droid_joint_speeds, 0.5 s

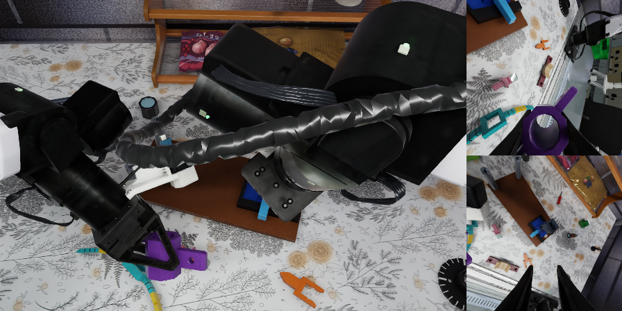R joints 62 87 91 -78 27 18, 211 -69 237, 50 -1 -87, 55 -76 33, 37. L joints -29 83 57 -63 46 20, 151 84 131, -34 -63 -70, -63 -40 67, 42. Camera -30 4 590, 59 -2 -81, -2 -100 1

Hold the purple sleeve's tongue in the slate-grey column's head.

[0.39, 0.12, 0.01, 0.01, 0.16, -0.09, 0.61, 0.00, 0.00, 0.00, 0.00, 0.00, 0.00, 1.00]
